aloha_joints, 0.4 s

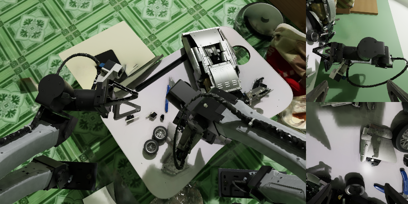R joints 50 89 55 -57 0 -102, 163 -108 62, 0 0 -100, 47 88 0, 81. L joints -19 76 18 57 71 -94, 197 62 202, 0 -100 -1, 10 -1 100, 93. Camera 59 -3 728, 26 4 -97, 4 -100 -2
[-0.329, 1.325, 0.309, 0.989, 1.243, -1.645, 1.00, 0.873, 1.551, 0.963, -0.987, 0.005, -1.789, 0.87]

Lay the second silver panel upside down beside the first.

[-0.329, 1.325, 0.309, 0.989, 1.243, -1.645, 1.00, 0.951, 1.652, 1.062, -0.983, 0.002, -1.620, 0.86]
